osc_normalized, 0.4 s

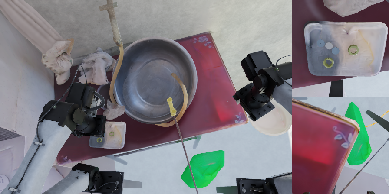R 258 -229 130, 3 3 -100, -83 -56 -4, 54. L 173 289 139, 9 3 -100, -1 -100 -3, 55. Camera -5 -1 855, 39 15 -91, 6 -99 -14

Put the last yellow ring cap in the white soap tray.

[0.000, 0.000, 0.000, 0.000, 0.000, 0.000, -0.20, 0.000, 0.001, -0.001, 0.001, -0.007, -0.009, -0.21]
